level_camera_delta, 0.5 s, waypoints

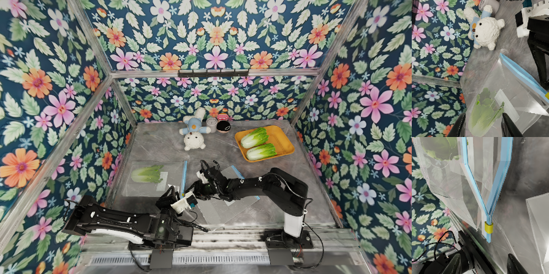R -88 813 312, -86 52 0, 52 86 -4, 43. L -145 687 272, 4 31 95, 41 86 -30, 36. Camera 890, -1 77 64, 100 1 0

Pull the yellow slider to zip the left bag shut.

R474523511500500500499
